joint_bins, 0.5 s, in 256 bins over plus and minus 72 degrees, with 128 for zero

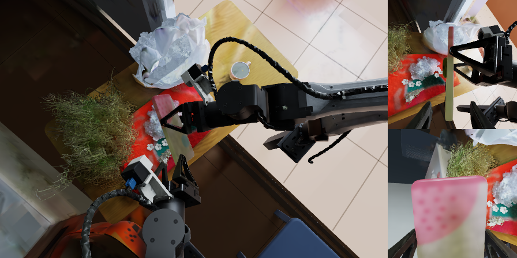R joints 45 75 53 -4 -2 76, 291 -10 237, 61 66 -44, -12 -47 -87, 82. L joints -50 58 58 -32 -4 -36, 219 63 280, 59 -60 -54, -40 -80 46, 48. Camera 180 40 795, 11 -12 -99, -71 -70 0

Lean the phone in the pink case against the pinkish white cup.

128 128 128 128 128 128 195 129 133 126 135 130 129 131
